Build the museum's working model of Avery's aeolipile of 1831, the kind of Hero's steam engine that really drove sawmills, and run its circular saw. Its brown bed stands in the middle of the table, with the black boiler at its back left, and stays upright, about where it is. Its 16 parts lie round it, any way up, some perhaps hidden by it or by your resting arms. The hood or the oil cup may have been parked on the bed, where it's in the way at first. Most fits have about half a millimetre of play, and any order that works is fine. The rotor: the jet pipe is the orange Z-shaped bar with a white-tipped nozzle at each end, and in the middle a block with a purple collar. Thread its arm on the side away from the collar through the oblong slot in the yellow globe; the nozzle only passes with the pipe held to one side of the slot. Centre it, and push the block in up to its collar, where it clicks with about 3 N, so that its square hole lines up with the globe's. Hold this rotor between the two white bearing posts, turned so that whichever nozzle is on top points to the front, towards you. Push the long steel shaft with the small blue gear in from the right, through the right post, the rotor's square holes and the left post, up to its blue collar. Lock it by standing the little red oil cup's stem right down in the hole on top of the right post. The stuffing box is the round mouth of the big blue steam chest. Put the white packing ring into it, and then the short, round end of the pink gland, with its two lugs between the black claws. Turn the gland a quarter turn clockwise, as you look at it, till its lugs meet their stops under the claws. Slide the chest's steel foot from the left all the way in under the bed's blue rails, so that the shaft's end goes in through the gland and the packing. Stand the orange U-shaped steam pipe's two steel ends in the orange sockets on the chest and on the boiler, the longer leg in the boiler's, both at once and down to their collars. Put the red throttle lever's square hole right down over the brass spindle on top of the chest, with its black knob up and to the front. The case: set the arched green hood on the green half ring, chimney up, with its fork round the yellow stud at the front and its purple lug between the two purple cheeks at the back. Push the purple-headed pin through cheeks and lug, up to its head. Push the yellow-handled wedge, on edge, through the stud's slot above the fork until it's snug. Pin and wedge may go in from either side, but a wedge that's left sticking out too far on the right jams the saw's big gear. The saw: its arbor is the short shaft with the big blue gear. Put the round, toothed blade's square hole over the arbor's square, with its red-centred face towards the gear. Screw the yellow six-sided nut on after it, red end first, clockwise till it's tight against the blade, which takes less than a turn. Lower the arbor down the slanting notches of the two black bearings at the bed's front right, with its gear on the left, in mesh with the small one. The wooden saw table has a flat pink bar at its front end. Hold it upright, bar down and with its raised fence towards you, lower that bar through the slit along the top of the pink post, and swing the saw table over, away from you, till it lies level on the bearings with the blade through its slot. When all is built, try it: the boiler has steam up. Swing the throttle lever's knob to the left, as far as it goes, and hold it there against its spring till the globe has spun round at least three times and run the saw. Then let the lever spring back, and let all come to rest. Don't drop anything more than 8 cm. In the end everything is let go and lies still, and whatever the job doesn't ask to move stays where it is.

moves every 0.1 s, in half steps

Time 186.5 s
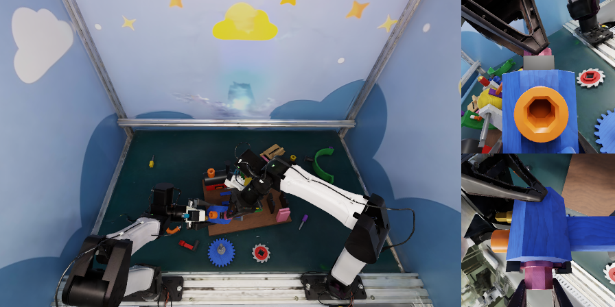C550 R499672329444579473573562529024 L488684336598520507497547412057

L496496504506498500490
L496496504506498500490
L496496504
L497496503
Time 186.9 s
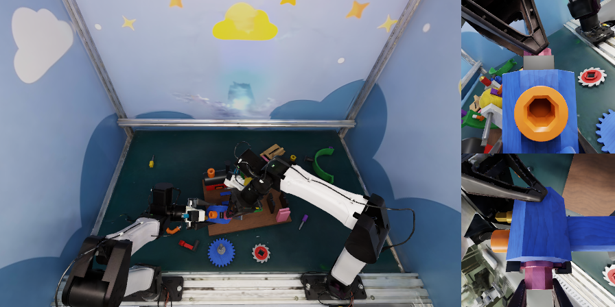C550 R499672329444579474572562531024 L487684337598519508498548412057

hold
R500502497494504497490
R501502496494504497490
R503502497494506497490
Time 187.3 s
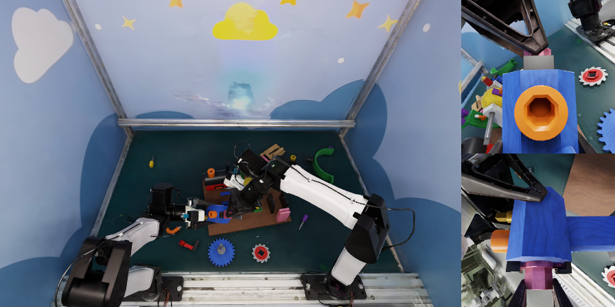C550 R499671329444578474572562532023 L487683337598519509498549413057

R503502497494506497490
R501502496494506497490
R504500496494506497490
R506498494494506497490
R506498494494506497514
R506498494494506497510
R507500493494506497507
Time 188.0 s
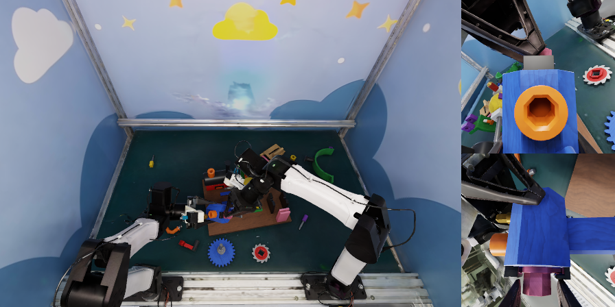C550 R499671329442577473571564530034 L487681337598518509498556417057

R510504493494504494500 L500516497484498501490
R510504493497502494500 L500516497482498501490
R509504492497502494500 L500516497482498501490
R514500492496500493500 L500516497482498501490
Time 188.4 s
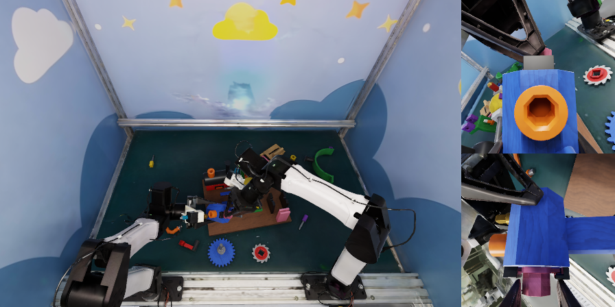C550 R499671329442577474572563529033 L487681337598518509498555417057

R521494490496500493500 L500516497484498501490
R527482496497500494500 L500514497487498501490
R531468503 L499514501491498503490
R532462504 L497512503494496503490
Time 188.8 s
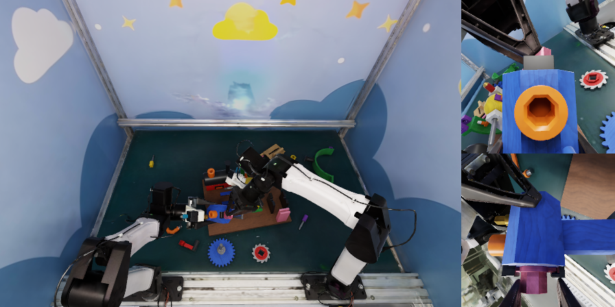C550 R500669330443578474573563528033 L488681336598517507497552414057

R531460503 L496512504496496504490
R527474493 L496514504496494504490
R517480483496494499500 L496514504497494506490
R511484480496494499500 L497512506499494504490
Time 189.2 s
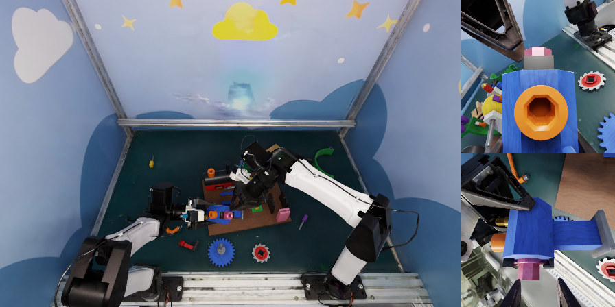C550 R503667333443579476574561527033 L488682336598517506496550414057

R510484482497494500500 L497512506500494506490
R509484483497494500500 L497510506501494504490
R509484483497494500500 L497508506
R507484484497494500500 L497506503
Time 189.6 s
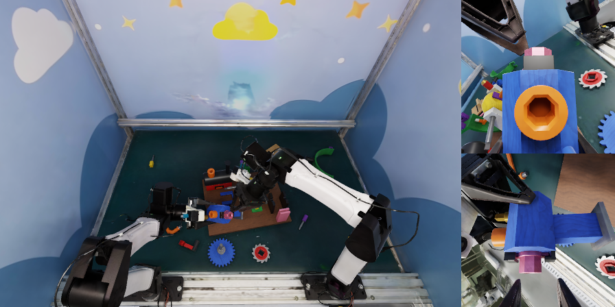C550 R504667332445579475575561528033 L488682337598518507497550413057

R503484489 L499504501
R501490490 L499504499
R500494492
R499496496
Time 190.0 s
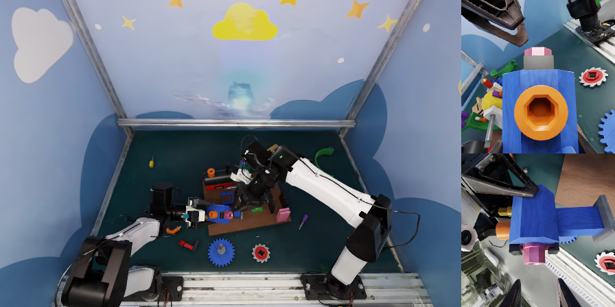C550 R504666331445579473574561528033 L487683337598519508497550414057

R497496497
R499498499
hold
hold
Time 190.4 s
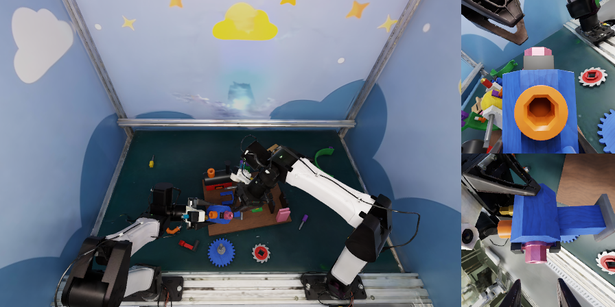C550 R504666331445579473574561528033 L487683337598519508497550413057

R504492513510500510500 L496504496493500501490
R508488526518498519500 L490510493486498506490
R535482538534500529500 L482506490480496508490
R559478551549500536500 L476498490479496510490
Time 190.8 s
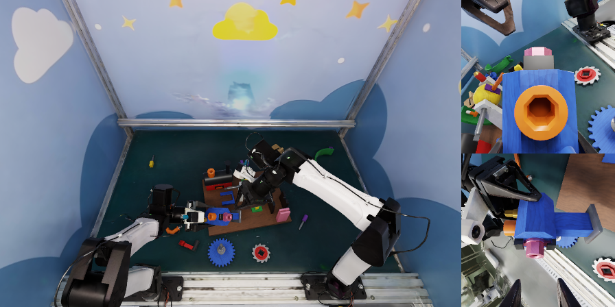C550 R508664333439576479569564533033 L486685335597522508497544410057

R594480556566502539500 L470478493482494510490
R614478562580500542500 L468468490482494510490
R627488557589500536500 L466464480480494511490
R630494557595500528500 L468462473479494513490
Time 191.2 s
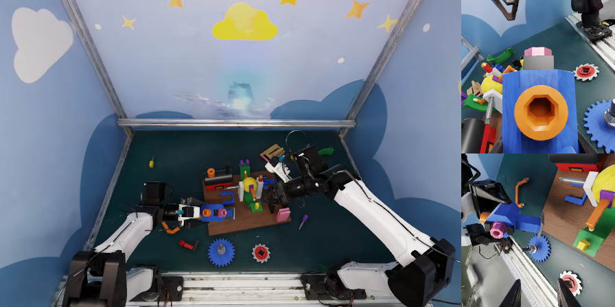C550 R530662341426566509561561550033 L480681336595528512500539408057

R627502552596500515500 L466464469474494517490
R626506548598502505500 L466464466473494521490
R624506540598504494500 L463474480467492532490
R623506536596506484500 L460484491464490541490
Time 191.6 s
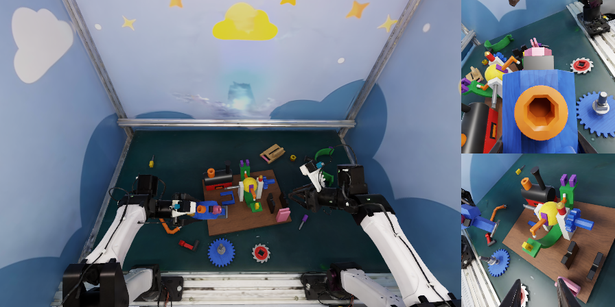C550 R554664347427553544566536566033 L475675336590541514500533406057

R610508529579508478500 L460502522460484551490
R597514522562512475500 L459522549456478558490
R568516515544508479500 L464542572453470560490
R548516509531504483500 L471552585453464560490
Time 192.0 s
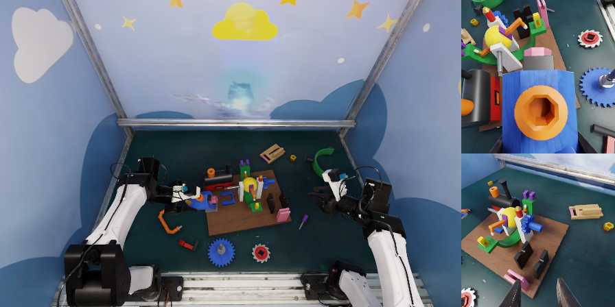C550 R570666349439544565575508565033 L469678346573567514502518402057

R523508506520498489500 L481554586457462553490
R508506506513498493500 L488552590466462548490
R501506504509498497500 L499542576476468535490
R500508503 L512534561481476524490
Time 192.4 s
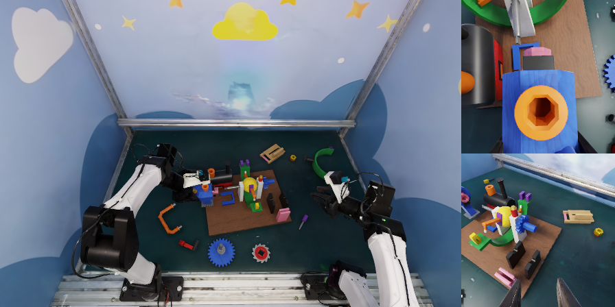C550 R572666349440542568575501566033 L469687359554583510512504401057

R501508504 L514526537486482514490
R500510503 L515522524489486508490
R500508503 L511516514493490504490
R500506503 L510510510496494504490
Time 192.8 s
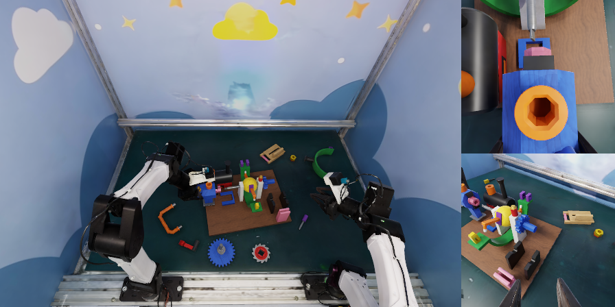C550 R572667350439541568575500567033 L471691362550586509517500401057

L507506504
L504504501
L503502500
L501502499496496501490
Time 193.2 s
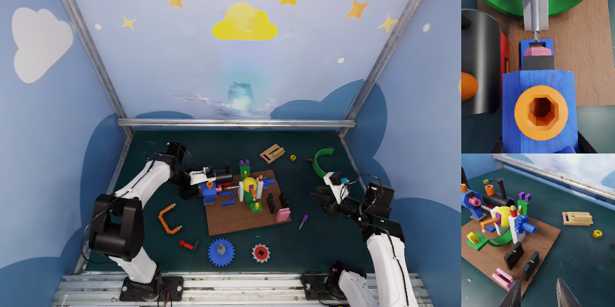C550 R572666350440541568575499567033 L472691363550586510517501402057

L503502497494498500490
L503502497
L503502497
L501500496
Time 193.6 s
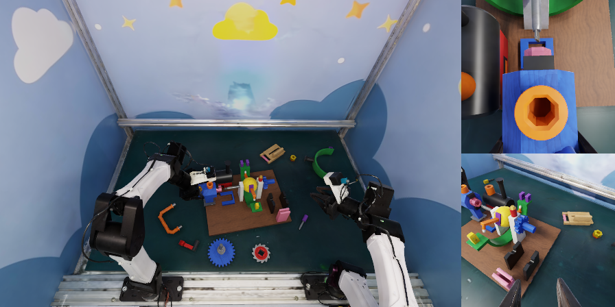C550 R572666350440541568575499567033 L472692363550586509518500402057

L501496499
L500494500
L501494501
hold
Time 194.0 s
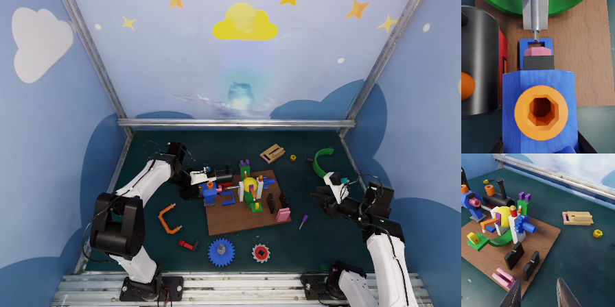C550 R572666350440541568575500566033 L472692363549587508518499402057

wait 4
L506502503
L508502506503500500490
L514504506
L514506509
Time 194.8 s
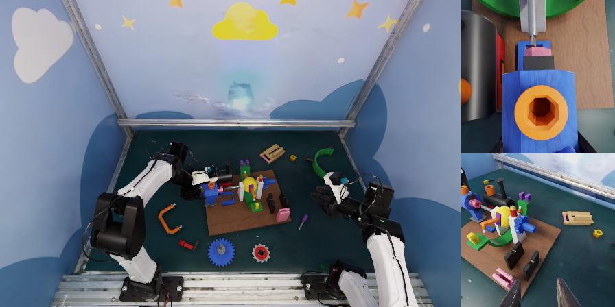C550 R572666350440541568575500566033 L474692362550586508518498402057

L515508510503498497490
L510508510
L510508510
L510508507
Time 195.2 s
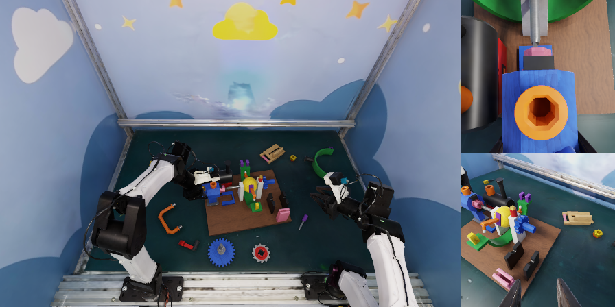C550 R572666350440541568575500566033 L475692363550586508518498402057

L508508506
L507506504
L506506506
L503504506
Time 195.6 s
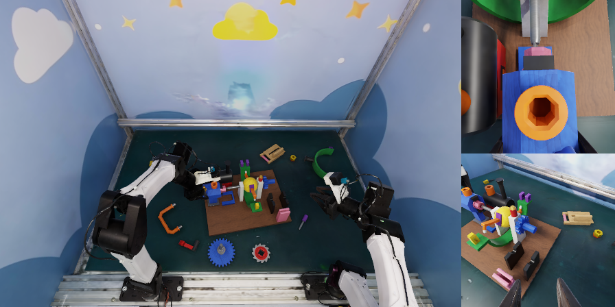C550 R572667350440541568575500566033 L476693363550586508519498402057

L503504506
L503504506
L504504504
L503504503
hold
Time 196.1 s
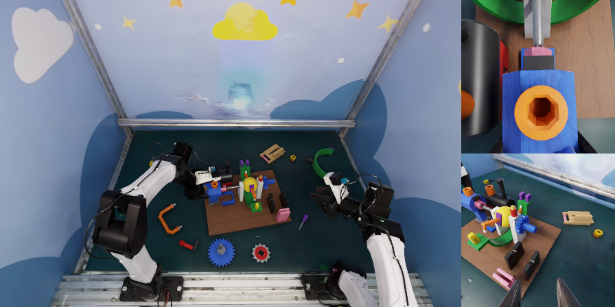C550 R572667350440541568575500566033 L476693364550586509519500402057

hold
hold
hold
hold
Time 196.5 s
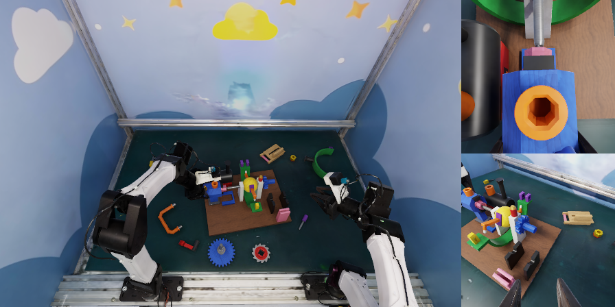C550 R572667350440541568575500566033 L476693364550586510519500402057

L499500496
L499500496
L500500494
L501500496
L501500496
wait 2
L503500497
L506500497
L507500499
L506500497
L504500499
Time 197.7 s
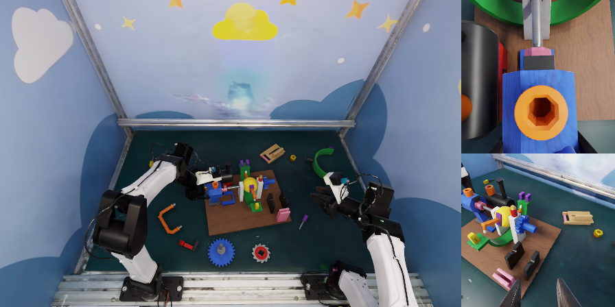C550 R572667350440541568575500566033 L477693364550586509519499402057

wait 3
L504498501
L506498503500502497490
L510496504
L511492506503502494490
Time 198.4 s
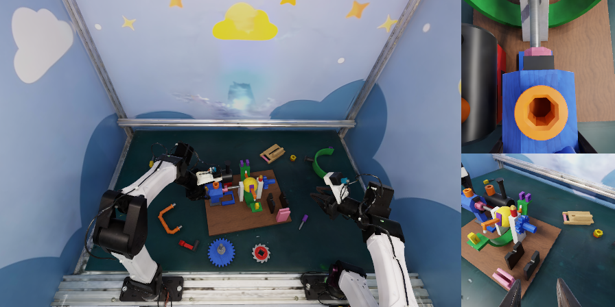C550 R572667350440541568575500566033 L478693363551586508518499402057

L516490507504502493490
L518488510504502493490
L523486511506504492490
L527484513507504490490
L531482514507506487490
L535478516509506486490
L539476517510508485490
L545474517511508483490
L549474519511508483490
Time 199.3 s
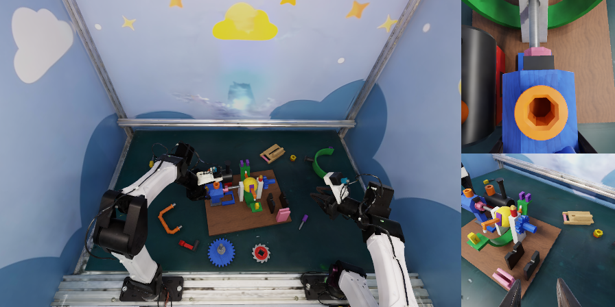C550 R572667350440541568575500566033 L478693363551586508519498402057

L554472520511508483490
L556472523511508480490
L561470524511510480490
L500500500500500500490
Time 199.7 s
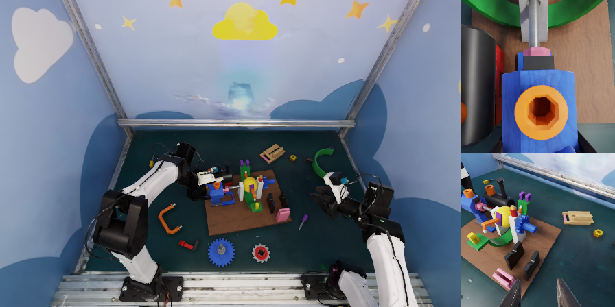C550 R572667350440541568575500566033 L478693363550586508519498402057

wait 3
L500500503
L494498506
L493498507
L494498506
L497498506
L497498506
L497498506
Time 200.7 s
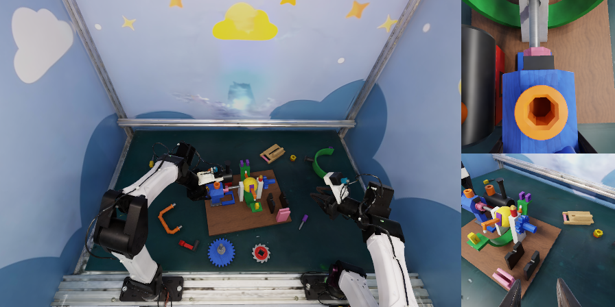C550 R572667350440541568575500566033 L478693363550586508519498402057

L497498506
L497496506
L497496506
L499496504
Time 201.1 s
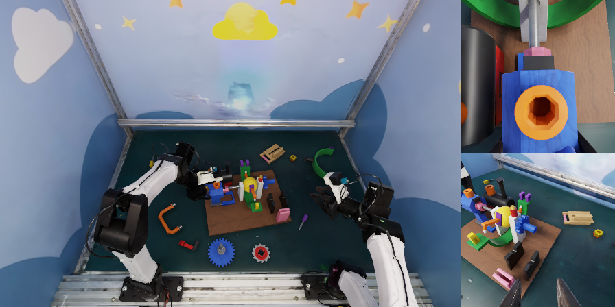C550 R572667350440541568575500566033 L478693363551586507518497402057

L499496504
L499496504
L499496504
L497498503
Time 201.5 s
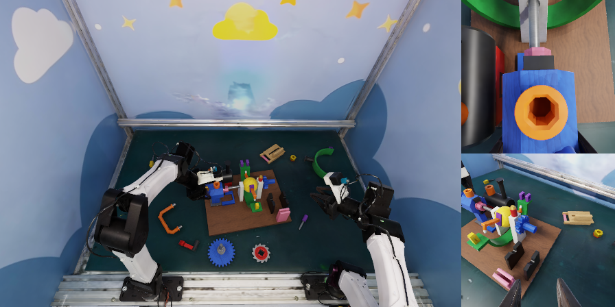C550 R572667350440541568575500566033 L478693364551586507518497402057

L497498503
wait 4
L503498503503500500490
L504496504
L508494503504502499490
L513492504504504496490
L518490504506504494490
L523488506507506493490
L525486506507506490490
L527484507509506489490
L531482509507506487490
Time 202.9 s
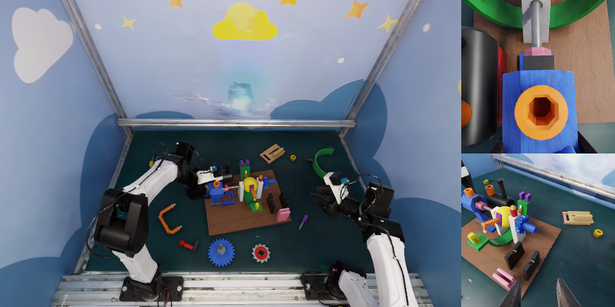C550 R572667350440541568575500566033 L478693364551585508518498402057

L534480509509506486490
L538478510510508485490
L542476512510508482490
L545476512510508482490
L549474513510508482490
L554474515511508480490
L556472515511508480490
L556470515511508480490
L554470515510506482490
